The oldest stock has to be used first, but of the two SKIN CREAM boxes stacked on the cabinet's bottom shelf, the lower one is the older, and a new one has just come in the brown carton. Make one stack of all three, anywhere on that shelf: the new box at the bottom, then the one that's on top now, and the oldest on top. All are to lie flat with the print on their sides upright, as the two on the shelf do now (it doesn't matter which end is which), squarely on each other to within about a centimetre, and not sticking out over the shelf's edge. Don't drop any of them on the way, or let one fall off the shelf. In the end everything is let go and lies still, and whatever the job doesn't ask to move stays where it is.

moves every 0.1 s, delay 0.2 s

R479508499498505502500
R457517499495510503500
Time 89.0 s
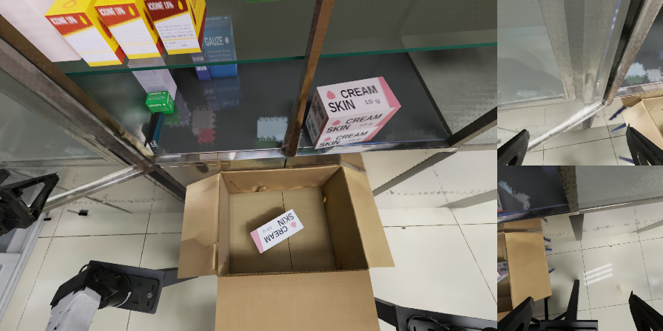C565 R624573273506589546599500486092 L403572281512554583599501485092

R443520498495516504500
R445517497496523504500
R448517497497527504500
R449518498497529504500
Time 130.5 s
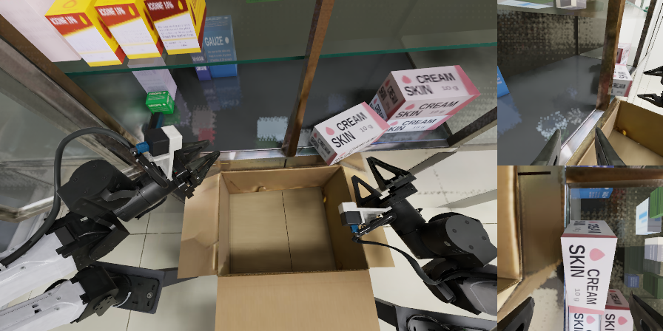C565 R560612297457503590499400503091 L477587300577510563563502422030

R490491503503497501500 L495501498
R490491504503497501500 L495501498
R490491504503497501500 L495501498
R490491504503497501500 L495501498
R490491503503497501500 L495501498
R490492503503497501500 L495501498
R492494502502497501500 L495501498
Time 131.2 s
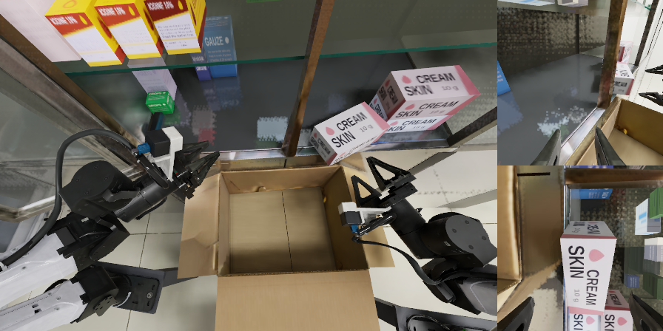C565 R560611297457503590500400503091 L477588300577511563563502423030

R493495502502497501500 L496499499
R493495502502498501500 L497498499
R493495502 L497498499
R494495502 L497498499
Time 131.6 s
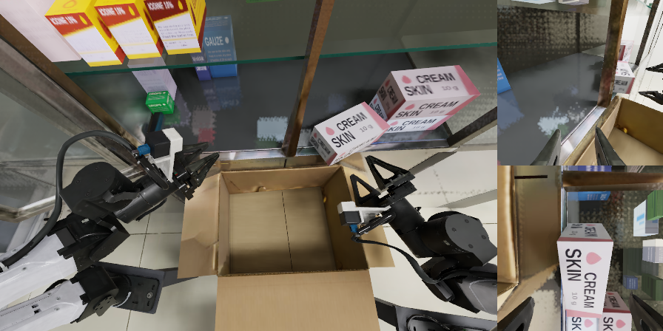C565 R559611298456502590500400502091 L477589300577511563564501423030

R494494502 L497498499
R494494502 L497498499
R494494502 L498498499
R495494502 L498499499
R495494503
R495495503
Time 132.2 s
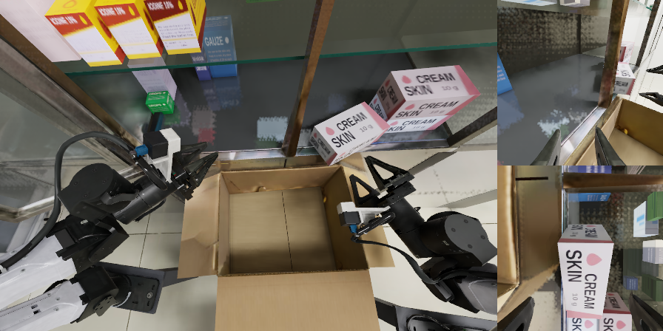C565 R558611297456502590500400502091 L476588300576510564564501423030

R495494503
R495495502
R495494503
R495494503
R488495515
R481495527
R478496535
R478498534
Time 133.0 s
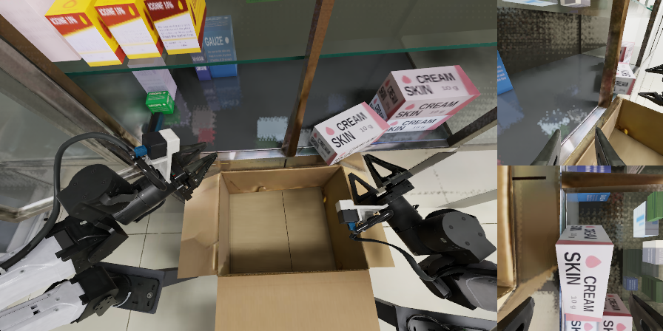C565 R557611300456501590500400502091 L476588300576510564565501424030

R483499525
R488499516
R492499508
R494500505
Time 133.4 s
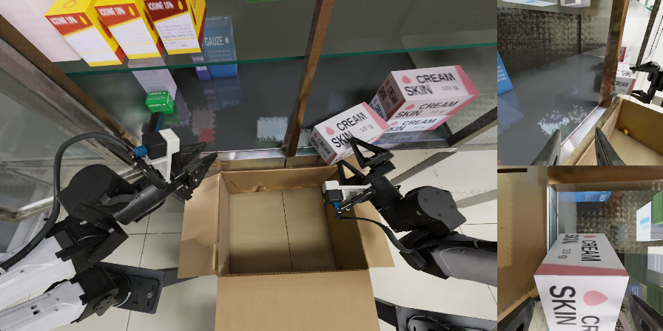C565 R552610310456500590501400501091 L476588300576510564565501424030

R495500503
R495500503
R495500503500498500467
R495500503500498500467
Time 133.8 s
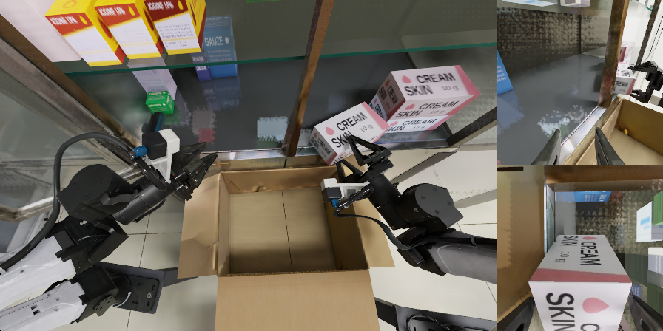C565 R551610311456500590501400501091 L476588300576510564564501424030

R495499503501498500484
R495498503501498500493
R495498503501498500493
R495499503501498500493
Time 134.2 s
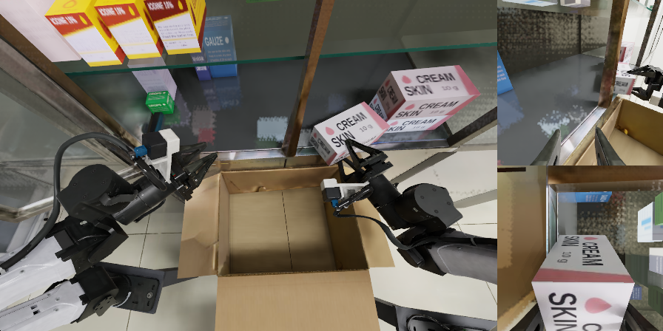C565 R551610311455501589500400501065 L476588300576510564564501424030

R496485502
R496471501
R497458499
R498446498504498502490
R497449500507499504490
R496452503510499505504
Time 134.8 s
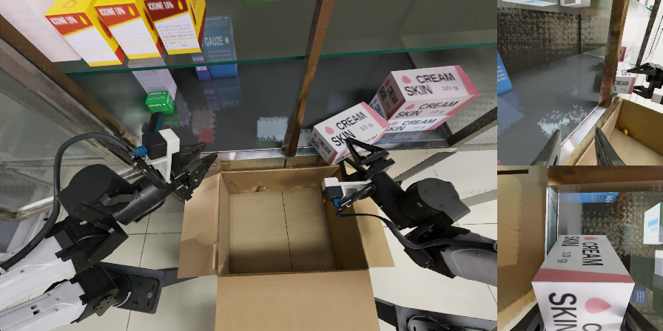C565 R552609310455509589497400508065 L476588300576510564564501424030

R496458504510499506500
R496463504509499505500
R496463503509499505490
R496463503509499505490
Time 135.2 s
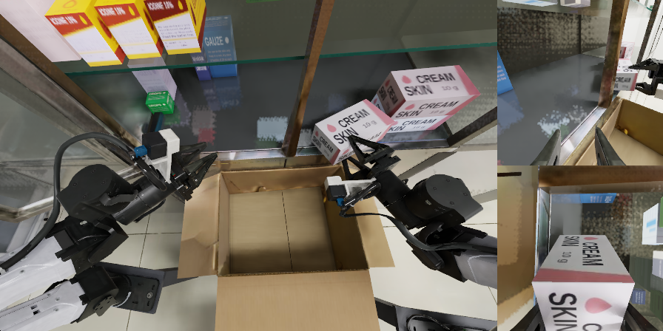C565 R552606309455510589496400509065 L476588300576510564564501424030

R496463504509499505504
R496463503509499505500
R496463503509499505500
R496463503509499505490
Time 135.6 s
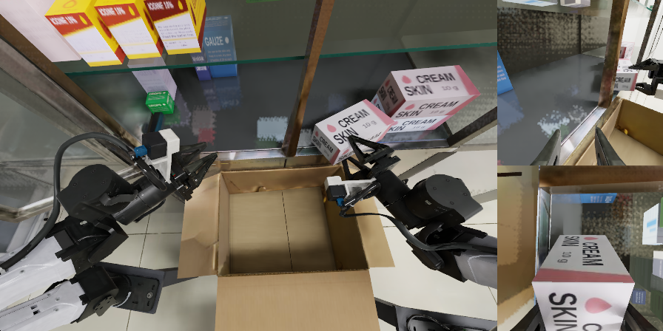C565 R552606309455510589496400509065 L476588300576510564564501424030

R496463504509499505490
R496463504510499505504
R497466503509499505500
R497473502507499504500
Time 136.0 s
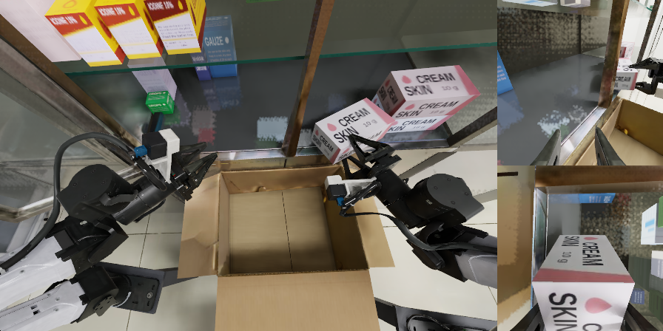C565 R551604310455508589497400508065 L476588300576510564564501424030

R497474502507499504500
R497474502507499504500
R497474502507499504490
R497474502507499504490
R497474502507499504504
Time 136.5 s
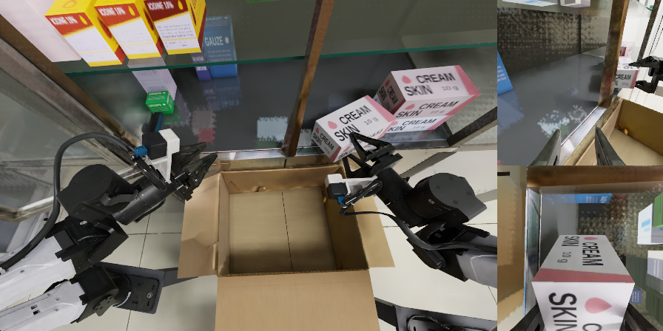C565 R551603310455507589497400507065 L476588300576510564564501424030

R498477501506499503500
R499484500504500502500
R500492500
R500498500500500500490
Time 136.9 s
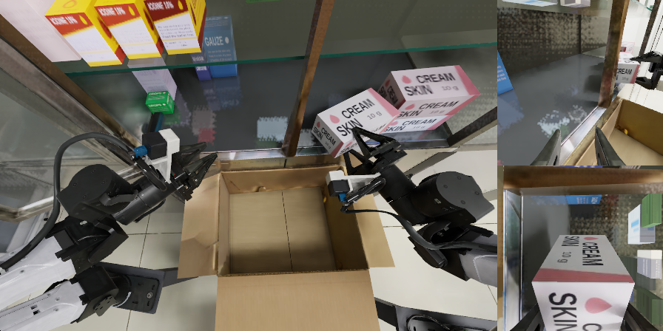C565 R551598311454502589500400502065 L476588300576510564564501424030

R500498500500500500504
R500498500
hold
hold
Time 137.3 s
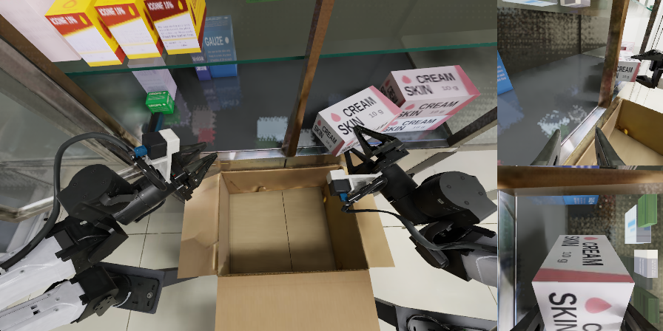C565 R551597310454501589500400501065 L476588300576510564564501424030

R499499501500500500490
R500500501
R500501500500500500504
hold
hold
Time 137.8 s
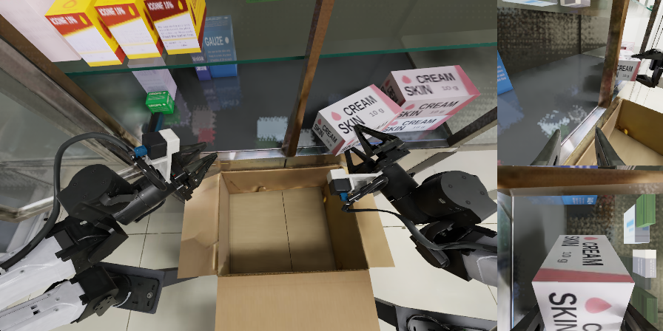C565 R551596311454500589501400501065 L476588300576510564564501424030

R500479500
R500457500
R500433500503500501490
R500419500506500503490
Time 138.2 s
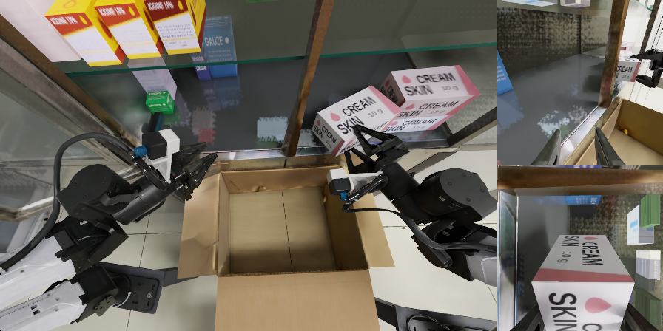C565 R551596311454505589498400505065 L476588300576510564564501424030

R509435503505503502504
R517457506502506501500
R529485511500509500500
R540501516499513499500
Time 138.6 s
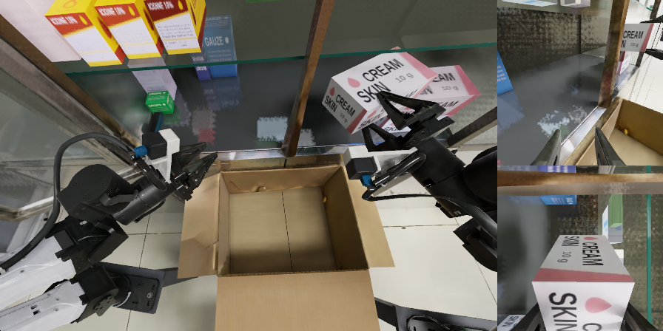C565 R551572310454500589501400500065 L476588300576510564564501424030

R535507514499512499500
R536509513498513499500
R539510513498514499500
R537511512498513499500
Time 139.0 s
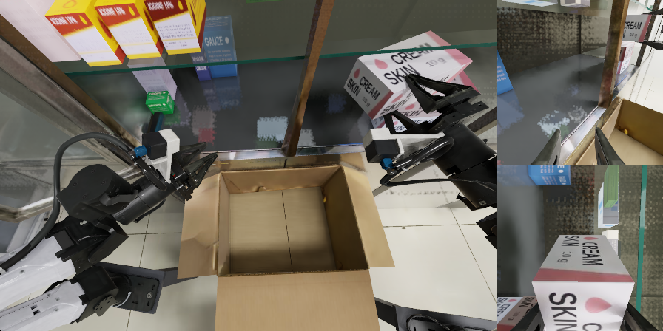C565 R561569314463499593501400499065 L476588300576510564564501424030

R540512512498514499500
R542514512498514499500
R537514511498513499490
R539516512498514499504
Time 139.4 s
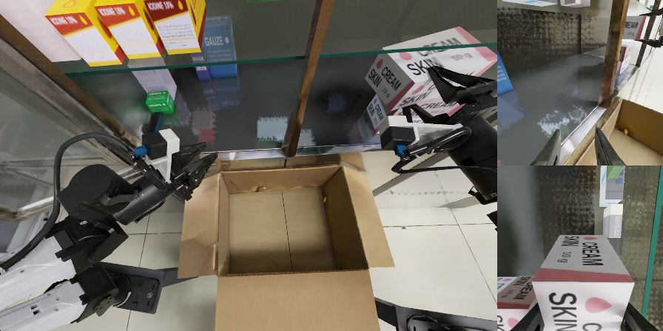C565 R571568318474499596501400499065 L476588300576510564564501424030

R538519512497514499500
R537521512496513499500
R531528511495512499490
R524532511495509499490
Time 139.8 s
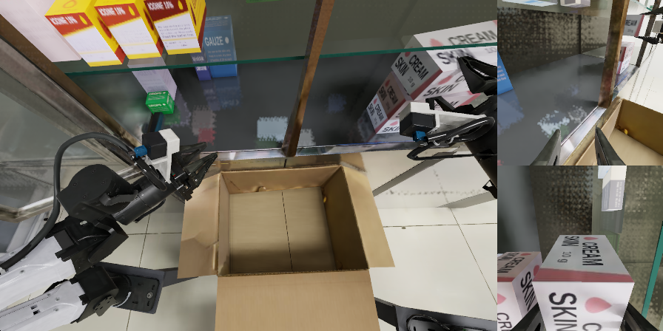C565 R583567321485497599501400497065 L476588300576510564564501424030

R516534509495507499504
R511541507493505499500
R507546505492504499500
R506546505492503499500
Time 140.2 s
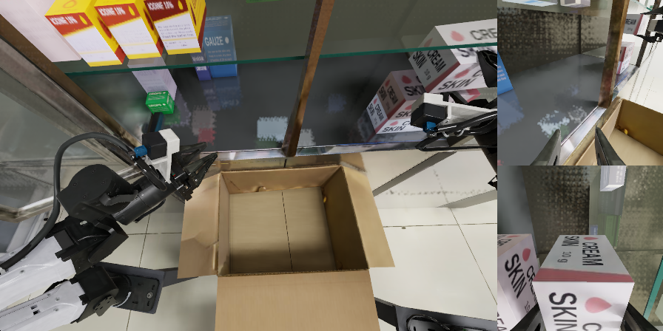C565 R589566322492494599502400494065 L476588300576510564564501424030

R506545505492503499500
R506543504492503499500
R506542503492503499500
R506543503492503499500
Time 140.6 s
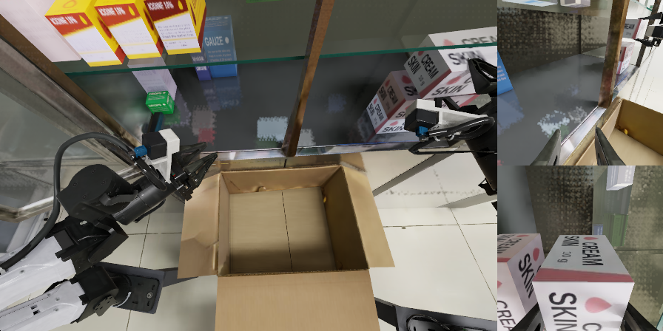C565 R589570323492494600502400494065 L476588300576510564564501424030

R506540503493503499500
R506538503492503499500
R506535503492503499490
R506532503493503499527
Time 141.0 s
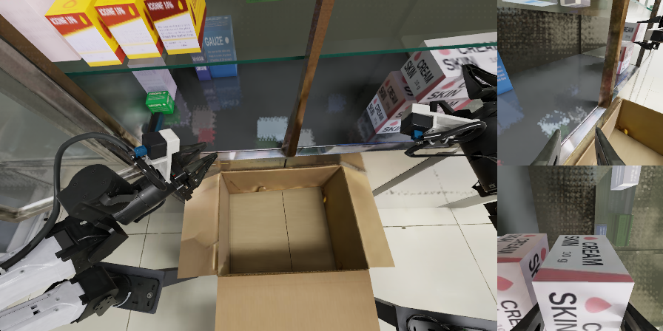C565 R589573323492494600502400494065 L476588300576510564564501424030

R507531503493503499528
R506533503492503499517
R506534503491503499500
R506533503492503499500
